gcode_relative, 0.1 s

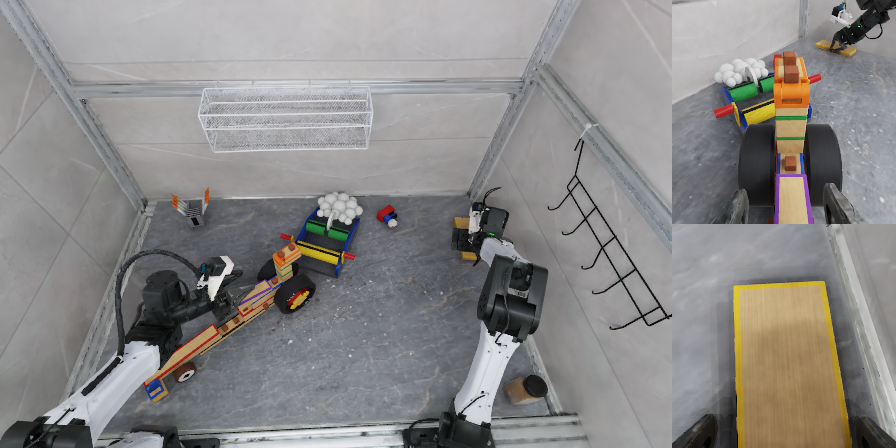R 545 -501 22, 62 -16 -77, -18 -98 6, 81. L 330 153 184, 59 -75 -29, -78 -62 2, 45. Camera -67 -30 912, 61 -4 -79, -5 -100 2

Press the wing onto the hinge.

T1 G91 G1 X2.1 Y-0.7 Z-1.3 A-0.1 B-0.2 C-0.3 S81.3
T2 G91 G1 X0.0 Y0.0 Z0.0 A0.0 B0.0 C0.0 S45.7
